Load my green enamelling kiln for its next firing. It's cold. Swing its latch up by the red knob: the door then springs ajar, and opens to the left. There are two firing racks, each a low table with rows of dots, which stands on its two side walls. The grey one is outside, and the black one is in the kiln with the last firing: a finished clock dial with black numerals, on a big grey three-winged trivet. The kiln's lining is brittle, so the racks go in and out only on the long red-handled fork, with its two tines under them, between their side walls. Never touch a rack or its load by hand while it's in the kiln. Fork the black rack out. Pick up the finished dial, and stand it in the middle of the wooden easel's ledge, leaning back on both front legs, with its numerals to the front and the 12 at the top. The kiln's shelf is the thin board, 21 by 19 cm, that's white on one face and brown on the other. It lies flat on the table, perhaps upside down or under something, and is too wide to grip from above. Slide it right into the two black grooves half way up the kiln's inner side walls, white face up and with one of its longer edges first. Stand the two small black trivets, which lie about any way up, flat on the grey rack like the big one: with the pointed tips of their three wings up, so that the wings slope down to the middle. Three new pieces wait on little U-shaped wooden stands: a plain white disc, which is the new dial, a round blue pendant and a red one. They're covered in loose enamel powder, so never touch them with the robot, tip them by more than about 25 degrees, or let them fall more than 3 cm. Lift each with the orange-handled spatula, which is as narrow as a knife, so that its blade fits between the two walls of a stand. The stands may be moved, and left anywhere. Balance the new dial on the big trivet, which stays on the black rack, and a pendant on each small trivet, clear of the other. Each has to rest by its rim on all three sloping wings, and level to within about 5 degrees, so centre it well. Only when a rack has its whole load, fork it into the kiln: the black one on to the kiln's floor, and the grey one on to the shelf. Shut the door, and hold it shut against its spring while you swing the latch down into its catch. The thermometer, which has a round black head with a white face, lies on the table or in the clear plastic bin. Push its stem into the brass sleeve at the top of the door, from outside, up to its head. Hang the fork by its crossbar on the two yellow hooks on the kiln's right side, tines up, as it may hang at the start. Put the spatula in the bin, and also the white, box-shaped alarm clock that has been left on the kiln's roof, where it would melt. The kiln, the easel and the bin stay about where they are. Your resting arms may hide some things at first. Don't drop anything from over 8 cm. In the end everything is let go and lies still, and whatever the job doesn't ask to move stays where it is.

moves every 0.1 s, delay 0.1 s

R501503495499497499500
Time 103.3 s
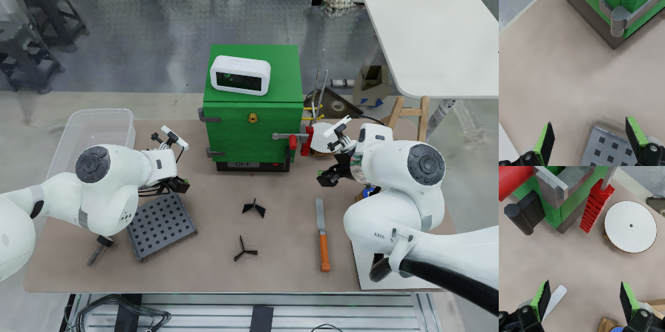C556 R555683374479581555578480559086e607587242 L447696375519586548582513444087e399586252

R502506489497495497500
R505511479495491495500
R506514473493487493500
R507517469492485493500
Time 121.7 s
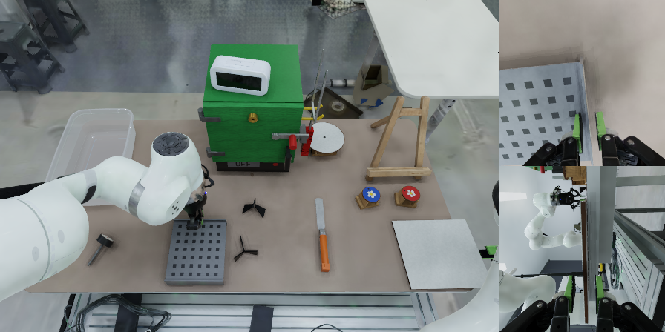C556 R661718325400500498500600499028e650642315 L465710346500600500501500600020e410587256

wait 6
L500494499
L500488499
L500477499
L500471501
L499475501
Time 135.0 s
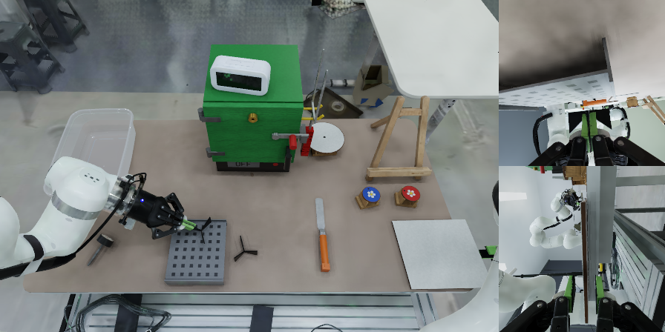C556 R661718325400500498500600499028e650642315 L461703337580558485520498598003e397586257

L502505500
L501507499499499499497
L501506500
L501505500
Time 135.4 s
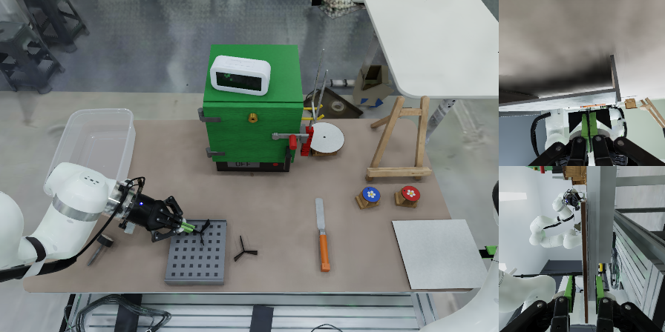C556 R661718325400500498500600499028e650642315 L461706336581557486518499598003e398586259

L500505501
L501507500
L501506500
L501502501
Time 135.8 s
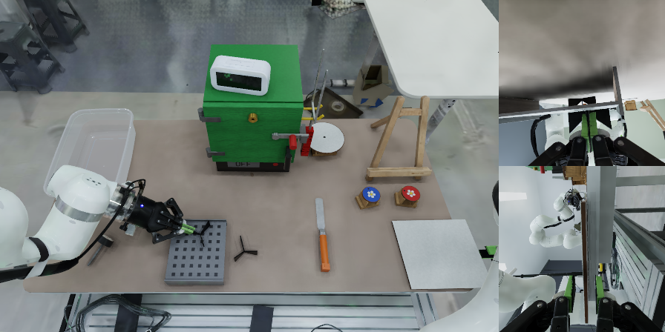C556 R661718325400500498500600499028e650642315 L461708336581557486518499598003e398586261

hold
hold
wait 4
L500501500500500500517
L500501500500500500517
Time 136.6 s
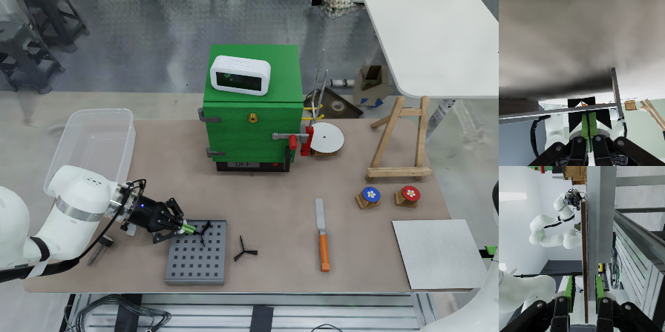C556 R661718325400500498500600499028e650642315 L461708337581557486518498598005e398586262

L501501500500500500515
L501498500500500500506
L500498500
hold
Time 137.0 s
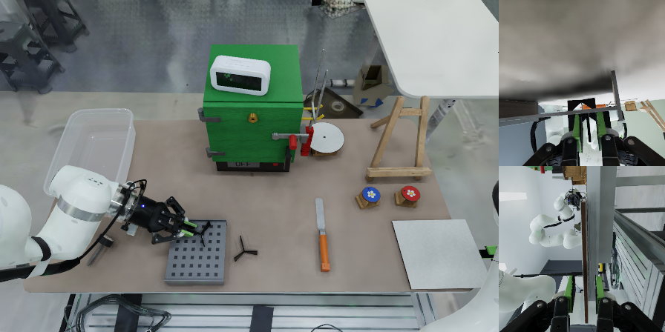C556 R661718325400500498500600499028e650642315 L462708337581557486518499598020e399586262

hold
hold
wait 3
L495496500
L490493501
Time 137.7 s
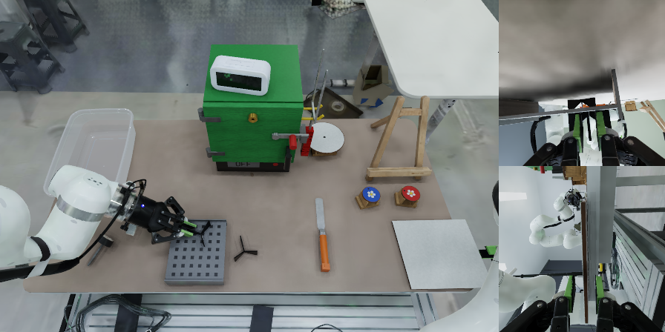C556 R661718325400500498500600499028e650642315 L461708337581558486518499598020e398586261

L483487502
L480486503
L483488503
L488491502
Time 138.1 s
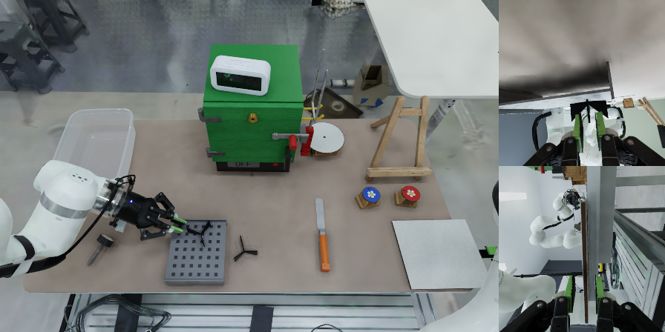C556 R661718325400500498500600499028e650642315 L453702338581557486518498598020e397586258

L496496500
L499498500
hold
hold
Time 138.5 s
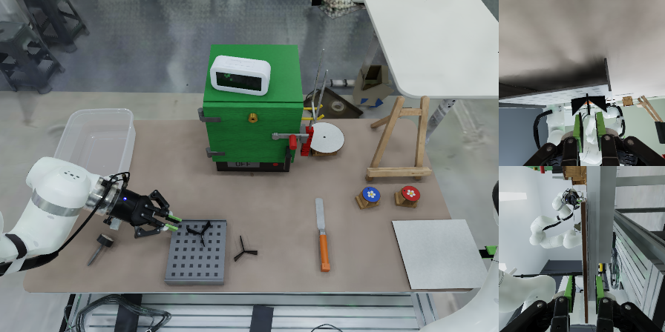C556 R661718325400500498500600499028e650642315 L452701338581557486518499598020e396586256

hold
L504496500500503500500
L508491500501506501500
L514484500502510503500
L518480499502513505500
L521479498503516505500
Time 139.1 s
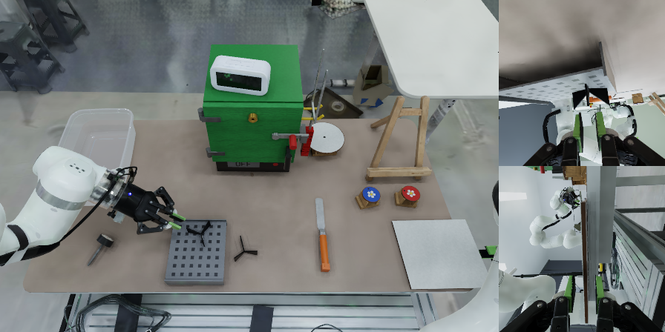C556 R661718325400500498500600499028e650642315 L458696337576561476532497595020e397586257

L520483499503516506500
L519491499503516506500
L520494499504516506500
L520498500504515506500
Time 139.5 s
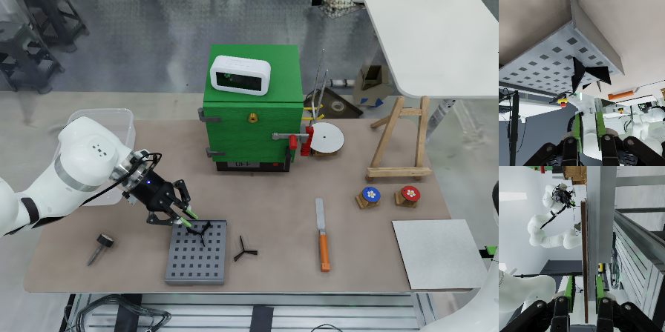C556 R661718325400500498500600499028e650642315 L465691336565568465552495585020e399586258

L519500500505515507500
L519504500505515507500
L520505501505515507500
L520508501506515507500
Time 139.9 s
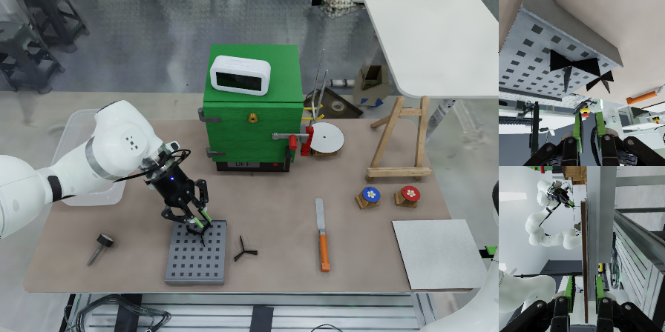C556 R661718325400500498500600499028e650642315 L474691335546577456572495569020e403587264

L520509502507515507500
L520512502507514506500
L520513503507514506500
L521516503508513506500
